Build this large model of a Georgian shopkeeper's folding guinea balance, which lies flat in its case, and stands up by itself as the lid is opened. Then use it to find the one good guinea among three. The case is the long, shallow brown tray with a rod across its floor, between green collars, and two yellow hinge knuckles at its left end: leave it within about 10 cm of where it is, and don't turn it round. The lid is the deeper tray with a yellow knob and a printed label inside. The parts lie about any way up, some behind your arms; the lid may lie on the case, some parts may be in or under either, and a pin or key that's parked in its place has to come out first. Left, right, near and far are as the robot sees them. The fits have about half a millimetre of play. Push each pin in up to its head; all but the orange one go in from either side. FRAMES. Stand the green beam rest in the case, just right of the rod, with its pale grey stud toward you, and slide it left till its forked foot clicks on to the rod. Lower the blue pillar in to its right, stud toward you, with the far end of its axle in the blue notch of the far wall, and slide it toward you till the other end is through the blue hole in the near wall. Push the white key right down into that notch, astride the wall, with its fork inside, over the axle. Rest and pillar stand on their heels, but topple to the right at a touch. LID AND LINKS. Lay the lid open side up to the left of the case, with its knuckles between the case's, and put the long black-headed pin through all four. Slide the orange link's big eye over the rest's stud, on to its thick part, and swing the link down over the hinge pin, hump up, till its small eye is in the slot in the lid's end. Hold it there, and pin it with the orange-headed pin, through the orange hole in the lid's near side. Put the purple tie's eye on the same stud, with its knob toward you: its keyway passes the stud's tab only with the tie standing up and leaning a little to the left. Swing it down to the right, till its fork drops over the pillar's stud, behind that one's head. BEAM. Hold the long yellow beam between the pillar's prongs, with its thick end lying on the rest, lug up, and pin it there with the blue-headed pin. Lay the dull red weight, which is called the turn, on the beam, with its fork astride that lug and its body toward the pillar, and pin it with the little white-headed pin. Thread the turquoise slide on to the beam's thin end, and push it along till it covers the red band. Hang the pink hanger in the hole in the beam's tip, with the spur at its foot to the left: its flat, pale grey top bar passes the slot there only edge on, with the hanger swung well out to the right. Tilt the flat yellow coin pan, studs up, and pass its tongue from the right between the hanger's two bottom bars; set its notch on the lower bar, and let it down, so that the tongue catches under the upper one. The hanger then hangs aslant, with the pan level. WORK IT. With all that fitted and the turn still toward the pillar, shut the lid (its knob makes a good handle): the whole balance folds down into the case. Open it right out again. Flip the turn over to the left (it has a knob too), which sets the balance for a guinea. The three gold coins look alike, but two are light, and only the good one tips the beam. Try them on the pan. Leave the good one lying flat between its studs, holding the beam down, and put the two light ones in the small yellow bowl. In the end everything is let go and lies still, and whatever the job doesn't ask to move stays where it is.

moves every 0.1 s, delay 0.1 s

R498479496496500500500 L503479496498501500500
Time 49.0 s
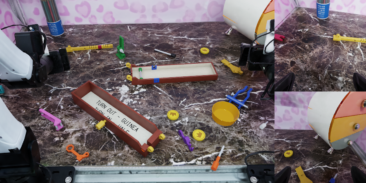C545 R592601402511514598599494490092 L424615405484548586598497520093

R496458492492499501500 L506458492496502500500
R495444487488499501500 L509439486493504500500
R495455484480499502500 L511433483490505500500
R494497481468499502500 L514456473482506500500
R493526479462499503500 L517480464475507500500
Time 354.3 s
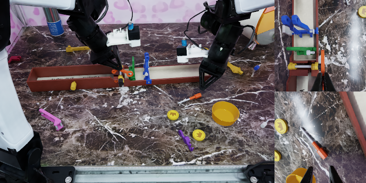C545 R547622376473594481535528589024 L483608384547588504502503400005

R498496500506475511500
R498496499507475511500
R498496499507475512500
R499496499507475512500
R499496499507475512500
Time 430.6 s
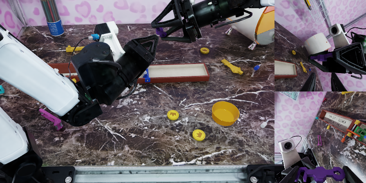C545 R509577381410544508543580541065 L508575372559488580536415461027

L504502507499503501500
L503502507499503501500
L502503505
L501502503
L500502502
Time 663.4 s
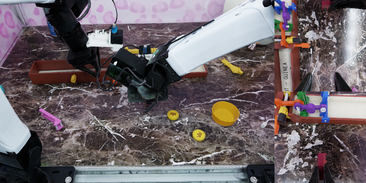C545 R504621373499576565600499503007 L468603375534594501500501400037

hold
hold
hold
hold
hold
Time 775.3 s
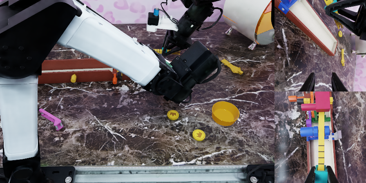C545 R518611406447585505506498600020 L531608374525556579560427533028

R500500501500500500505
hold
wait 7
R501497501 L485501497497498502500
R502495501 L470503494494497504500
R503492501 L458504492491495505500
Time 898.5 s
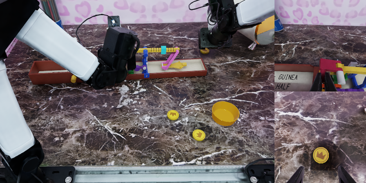C545 R564622431502577564600500498051 L482604400496535593600501504011

L499504498500500501510
L498505497
L498506497
L498506497
L499504498
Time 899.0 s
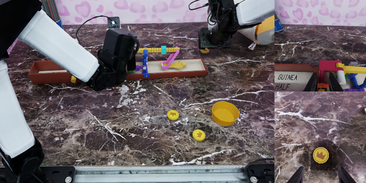C545 R564622431502577564600500498051 L482605400496535594600501504020

L499502498
hold
hold
hold
hold
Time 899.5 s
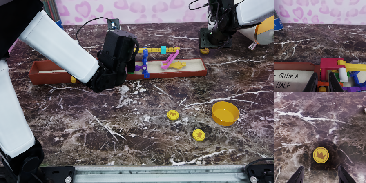C545 R564622431502577564600500498051 L482605400496535593600502504020

hold
hold
hold
hold
hold
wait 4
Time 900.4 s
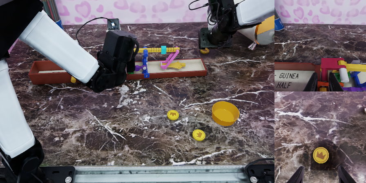C545 R564622431502577564600500498051 L482605400495535593600502504020

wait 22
L502497495
L503495490
L502493485
L501492483
L499491479498499499500
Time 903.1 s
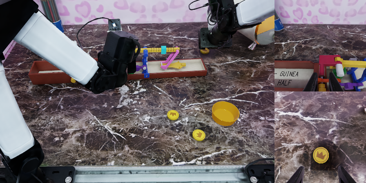C545 R564622431502577564600500498051 L483603396497535594600502503020

L497490475496499499500
L495508474491499500495
L493527475486499501495
L492538480485499502495
L493544479483499502493
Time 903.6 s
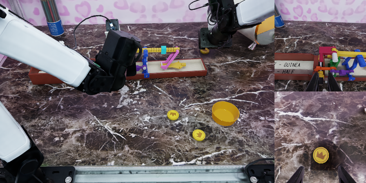C545 R564622431502577564600500498051 L482604388497542591600500503015

L496542479483500501495
L498540480484501501500
L497538482485501501495
L498534484487501501495
L499529486489501500500
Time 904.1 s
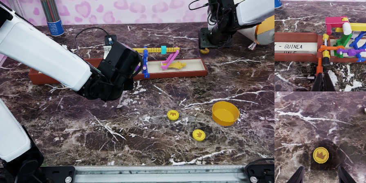C545 R564622431502577564600500498051 L481615383496555584600501504000

L499525487490501500500
L499521489491501500500
L499519490492501501500
L499519490492501501500
L499519490493501502500
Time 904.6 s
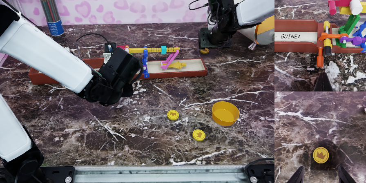C545 R564622431502577564600500498051 L480620380498560580600500503000

L499519490493501502500
L499516491494500502500
L498513493495500501500
L499510494495500501500
L499510495496501501500
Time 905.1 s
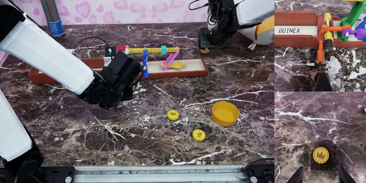C545 R564622431502577564600500498051 L480622379498563578600500503000

L499509496496501502500
L499508496497500502500
L498507497497500502500
L499504498
hold
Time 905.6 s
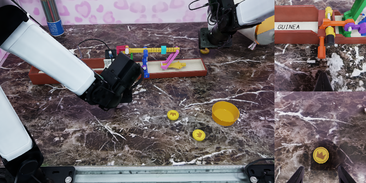C545 R564622431502577564600500498051 L480624378497565576600502503000

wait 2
L502499501
L502498501
L502498501
L502497501
L502498502
L501498502
L501498501
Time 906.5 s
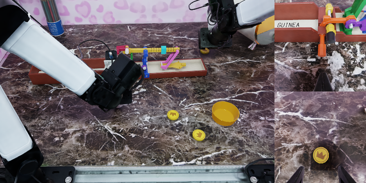C545 R564622431502577564600500498051 L480625377497566575600502503000

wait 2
L499498505
L497498509
L497498511
L497498513
L498498513
L499498513501500500500
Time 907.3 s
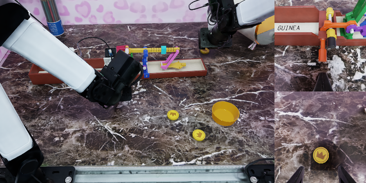C545 R564622431502577564600500498051 L479624380496566575600502503000

L499498512
L500499511
L499499509
L500499508
L500499507
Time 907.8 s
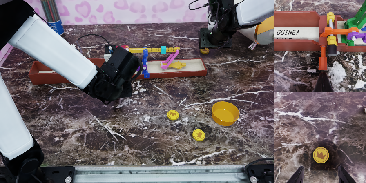C545 R564622431502577564600500498051 L479624383496565576600502504000

L500499507
L500499506
L500499505
L500499504
L500499504
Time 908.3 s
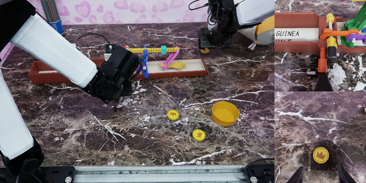C545 R564622431502577564600500498051 L479624384496566575600502503000

L501499501
L501498498
L501498498
L501498496
L501498494
L501499492
L500499490
L498499491
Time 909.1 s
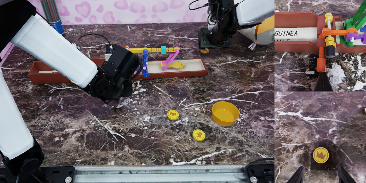C545 R564622431502577564600500498051 L480624383497566575600502502000

L496499492
L494499493
L494499493
L494499494
L494499493
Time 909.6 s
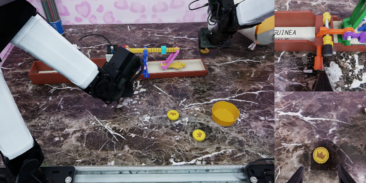C545 R564622431502577564600500498051 L481624383497565576600501502000

L495499495
L496500497
L497501498
L498502498
L499501499
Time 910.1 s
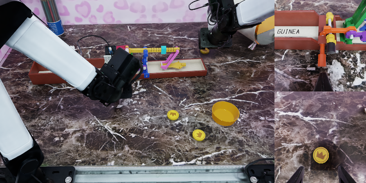C545 R564622431502577564600500498051 L479624381496565576600502504000

hold
hold
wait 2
R501507504500501500507
R503513508500502500507
R503515509
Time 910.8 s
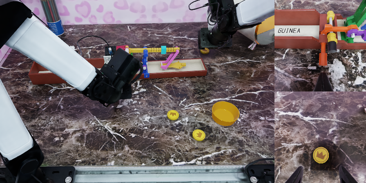C545 R564624432502577564600499498058 L479624381496565576600502504000

R501514512
R501506514
R500501517504501501500
R500496516504501501500
R500496516504501501500
